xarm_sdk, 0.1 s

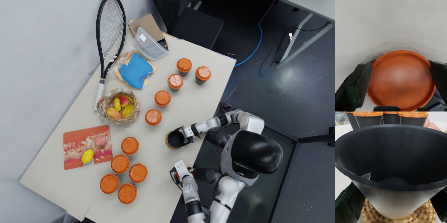R 273 28 37, 66 73 -19, 73 -68 -3, 68. L 172 162 18, 22 -20 -95, -64 -77 1, 71. Camera 277 126 955, 11 -24 -96, -91 -41 0
right.set_servo_cartesian([272.9, 28.4, 37.3, -172.0, -79.1, 39.4])
right.set_gripper_position(713)
left.set_servo_cartesian([172.0, 161.7, 18.2, 179.5, -17.3, -39.8])
left.set_gripper_position(738)

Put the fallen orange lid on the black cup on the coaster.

right.set_servo_cartesian([272.9, 28.5, 37.5, -172.0, -79.2, 39.4])
right.set_gripper_position(614)
left.set_servo_cartesian([168.8, 162.6, 18.2, 179.7, -17.4, -40.5])
left.set_gripper_position(728)
